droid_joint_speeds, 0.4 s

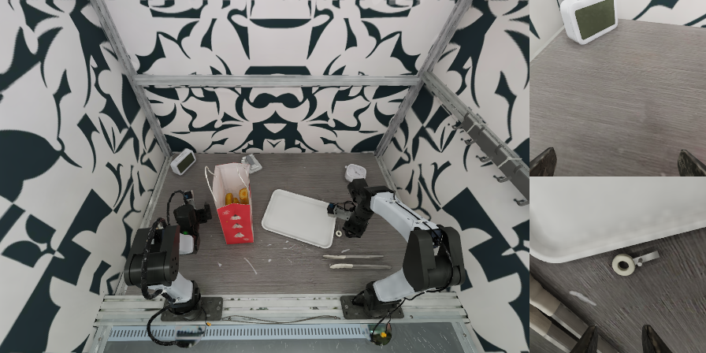R joints 6 87 59 -62 -1 -50, 248 -277 72, -2 0 -100, 83 -56 -2, 37. L joints 6 90 19 47 -5 -3, 373 356 60, 89 17 -42, 19 -98 0, 92. Camera -131 69 882, 63 -1 -78, -1 -100 1

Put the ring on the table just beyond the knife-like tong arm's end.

[0.10, 0.18, -0.02, 0.20, 0.01, 0.45, 0.57, 0.00, 0.00, 0.00, 0.00, 0.00, 0.00, 0.00]
